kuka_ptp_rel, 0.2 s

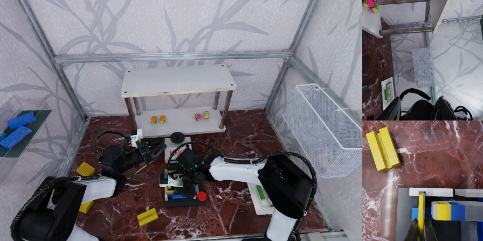R joints 48 102 60 -23 -20 -38, 215 25 61, -1 52 -85, 100 1 -1, 6. L joints -18 89 31 66 42 -91, 330 72 241, 47 -88 8, -10 4 99, 46. Camera -116 22 828, 70 -4 -72, -6 -100 0

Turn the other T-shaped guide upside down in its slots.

R: PTP_REL {A1 0.20, A2 0.50, A3 -0.71, A4 1.41, A5 0.17, A6 0.22}
R: GRIP(0.0)
L: GRIP(46.5)
